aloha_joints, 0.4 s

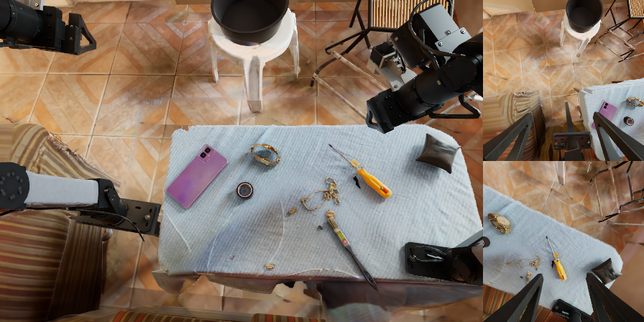R joints 39 88 83 -70 2 7, 252 -196 181, 21 15 -97, 53 -85 -1, 65. L joints 11 77 99 -85 7 12, 276 436 305, 47 -3 -88, -4 -100 1, 92. Camera -84 -1 715, 35 14 -93, 16 -98 -9
[0.199, 1.336, 1.733, -1.477, 0.131, 0.206, 1.00, 0.681, 1.533, 1.457, -1.223, 0.028, 0.118, 0.70]

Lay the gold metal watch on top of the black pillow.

[0.199, 1.336, 1.733, -1.477, 0.131, 0.206, 1.00, 0.807, 1.677, 1.542, -1.183, 0.056, 0.166, 0.61]
